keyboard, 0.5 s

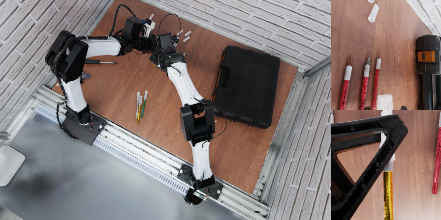R -41 796 466, -31 80 51, 78 53 -34, 6. L -18 806 541, 82 53 24, 57 -80 -19, 26. Camera 908, 0 97 26, 100 0 0

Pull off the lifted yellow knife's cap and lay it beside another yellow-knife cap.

R> d1 r1 x6 L> d10 f2 w25 e1 x26
